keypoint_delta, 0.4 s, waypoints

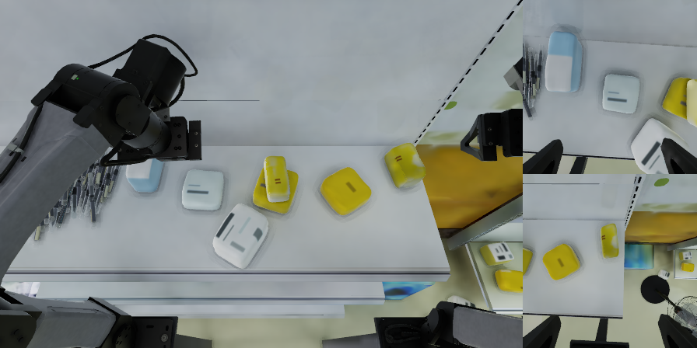R 382 418 291, -3 90 43, 100 2 2, 92. L -171 482 322, -2 93 37, 100 -1 7, 92. Camera 715, 0 87 49, 100 0 0

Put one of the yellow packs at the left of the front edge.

L653566530494513475494507469
